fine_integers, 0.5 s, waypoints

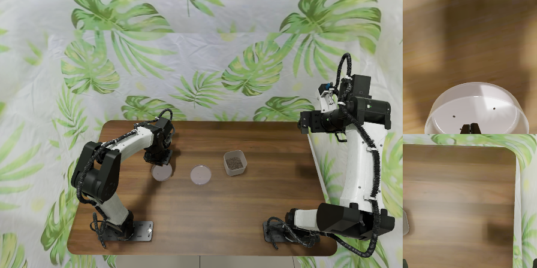R 282 -351 307, 47 2 -88, 3 -100 -1, 94. L 265 199 40, -2 1 -100, -26 -97 0, 1. Camera -143 8 919, 54 2 -84, 1 -100 -2
28233,-35079,30716,-30269,-349,-7630,9400,26453,19850,4036,-31106,4103,254,125

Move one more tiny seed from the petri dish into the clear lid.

28226,-35079,30725,-30269,-350,-7631,9400,26229,17879,6015,-31138,4046,281,0
